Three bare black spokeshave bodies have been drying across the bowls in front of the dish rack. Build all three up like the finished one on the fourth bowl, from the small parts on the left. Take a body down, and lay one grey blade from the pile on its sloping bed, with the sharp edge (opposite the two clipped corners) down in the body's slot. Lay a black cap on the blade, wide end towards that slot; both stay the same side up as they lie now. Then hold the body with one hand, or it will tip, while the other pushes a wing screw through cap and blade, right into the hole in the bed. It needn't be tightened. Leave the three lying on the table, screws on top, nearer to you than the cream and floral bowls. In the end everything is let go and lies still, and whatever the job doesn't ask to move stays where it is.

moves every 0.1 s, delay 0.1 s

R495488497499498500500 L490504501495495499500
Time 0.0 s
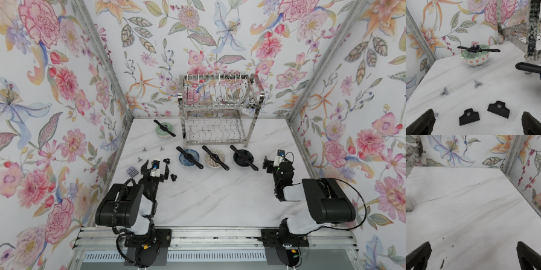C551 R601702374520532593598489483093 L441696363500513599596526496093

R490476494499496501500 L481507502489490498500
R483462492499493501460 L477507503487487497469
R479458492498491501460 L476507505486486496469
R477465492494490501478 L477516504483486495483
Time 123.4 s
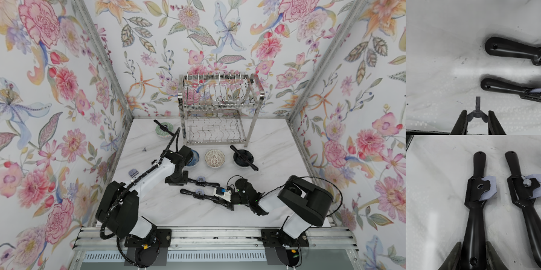C551 R515719322416553514516498599026 L473703332496600500600504492024

R501502500 L531493489497504495490
R501502501 L531495489497504496490
R501502501 L534497487497504496490
R501502501 L540499485497506496490
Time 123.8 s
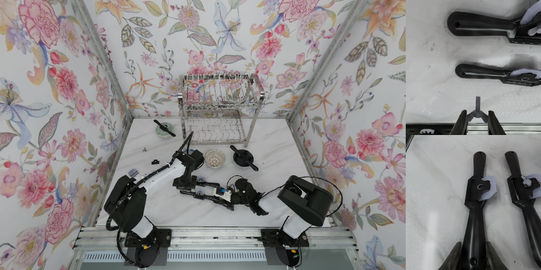C551 R515719322416553514516498599026 L481704327495600493599504485024

R501502501 L540501485497506496490
R501502501 L534501490498503496490
R501502501 L529500494499501495490
R501502501 L522498498500500495490
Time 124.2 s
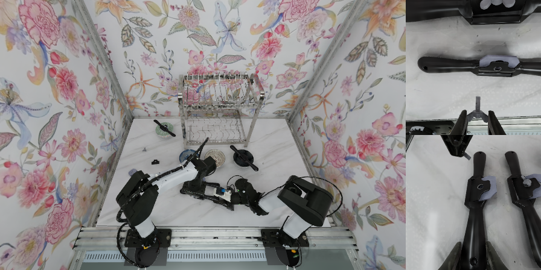C551 R515719322416553514516498599026 L491708320492599486597504476024

R501502500 L517499504502499495490
R501502500 L515500510503499494490
R501502501 L514501512503499494490
R501502501 L514499513504499494490
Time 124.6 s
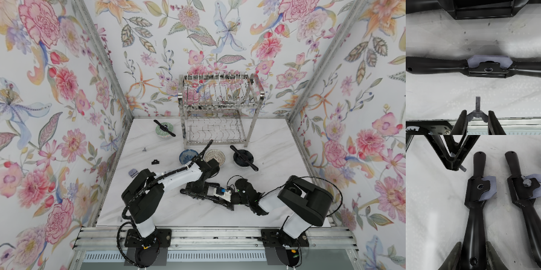C551 R515719322416553514516498599026 L492710319491598484597505476024

R501502501 L514498513504500493490
R501502501 L513498514505500493490
R501502501 L513499515505500493490
R501502501 L512500515504500494490
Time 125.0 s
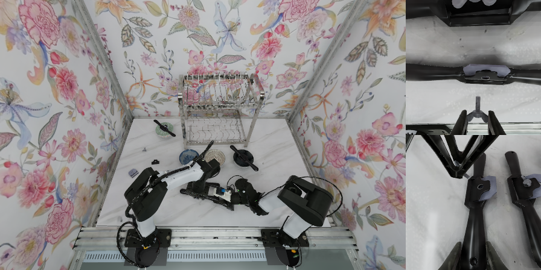C551 R515719322416553514516498599026 L493711320492598484597504476024

R501502501 L511498514504500494490
R501502501 L511495512504500494490
R501502501 L511492511505500493490
R501502500 L511492511505500493490
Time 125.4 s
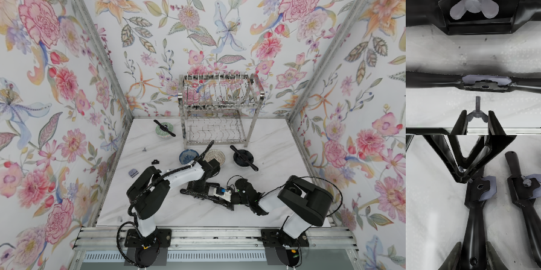C551 R515719322416553514516498599026 L494713321491598483597505476024

R501502500 L511492510505500494490
R501502501 L510492510504500494490
R501502501 L509492509504500494490
R501502501 L506493506503500496490
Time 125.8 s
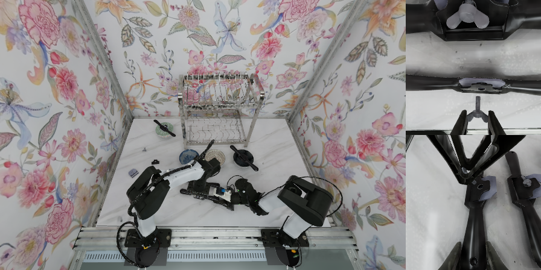C551 R515719322416553514516498599026 L495713323494599485597503477024

R501502501 L503495503502500497490
R501502501 L502495501
R501502500 L502495501
R501502500 L501497500
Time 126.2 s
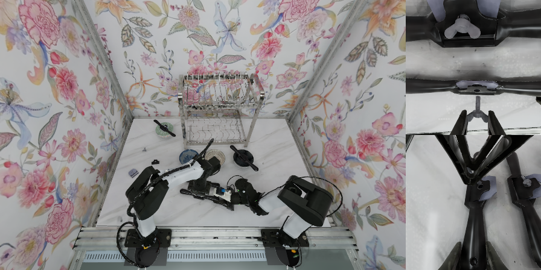C551 R515719322416553514516498599026 L496712324496599486597500477024

R501502501
R501502501
R501502501
R501502501 L498502500
R501502501 L498503500
R501502501 L497505500
R501502500 L497506500
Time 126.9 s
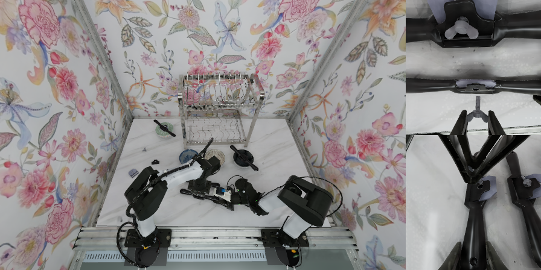C551 R515719322416553514516498599026 L497711324497599487597500477024

R501502501 L496506499
R501502501 L496507498
R501502501 L496507498
R501502501 L495507497
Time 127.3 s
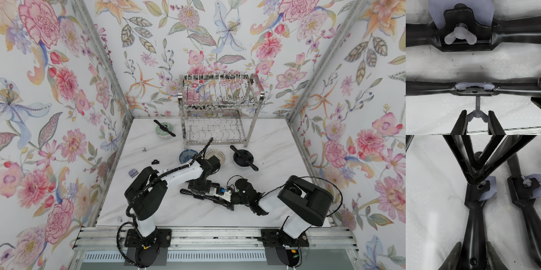C551 R515719322416553514516498599026 L497711325498599488597499477024

R501502501 L495506497
R501502501 L495506496
R501502500 L495506496
R501502500 L495506496
R501502501 L496505497
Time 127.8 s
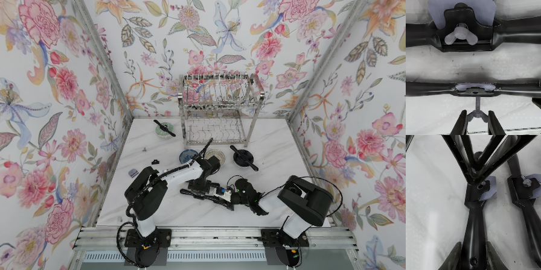C551 R515719322416553514516498599026 L497712325498599488597499477024

R501502501 L498503499
R501502501 L499502500
R501502501
R501502501
R501502501
R501502500
R501502501
R501502501
R501502501
R501502500
R501502501 L499502500
R501502501 L499503500
R501502501 L500504500
R501502501 L500505500
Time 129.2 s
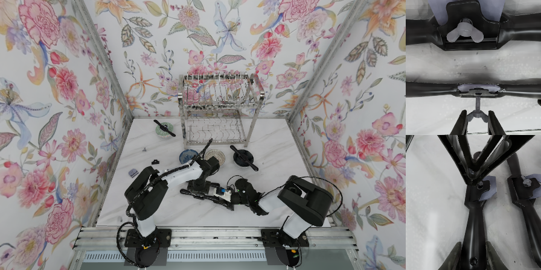C551 R515719322416553514516498599026 L496713324497599487597500477024

R501502500 L501505501
R501502501 L501505500
R501502501 L501503501
R501502501
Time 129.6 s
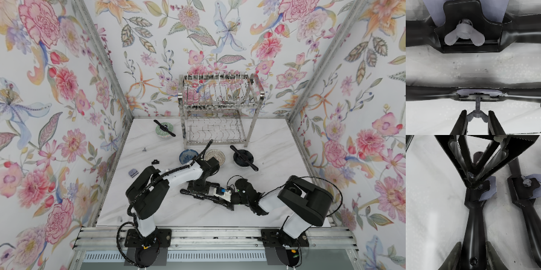C551 R515719322416553514516498599026 L496714324497599487597500477024

R501502501
R501502501
R501502501
R501502500
R501502500
R501502501
R501502501 L500501502
R501502501 L500503504
R501502501 L501501505
R501502501 L500499505
